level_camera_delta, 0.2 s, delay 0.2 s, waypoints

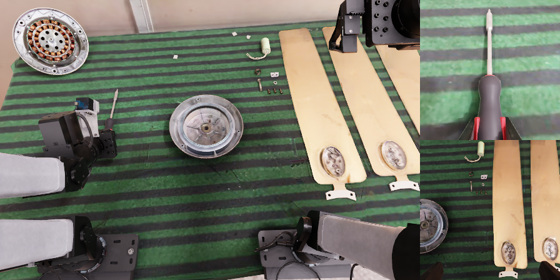R 245 257 309, -1 86 50, 100 -1 4, 95. L -278 571 313, 0 68 73, 100 -3 4, 28. Camera 587, 1 89 46, 100 -1 0

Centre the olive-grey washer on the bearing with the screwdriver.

R500500500 L493503497500497503472
